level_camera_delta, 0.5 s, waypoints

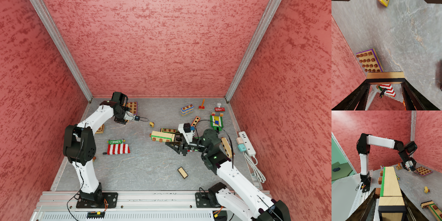R 22 608 323, -98 3 21, 22 17 96, 42. L -254 784 582, 7 91 42, -24 42 -87, 63. Camera 893, 1 77 63, 100 -1 0

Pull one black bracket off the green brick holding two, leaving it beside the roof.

R500500500500500500487 L446538488470497546487
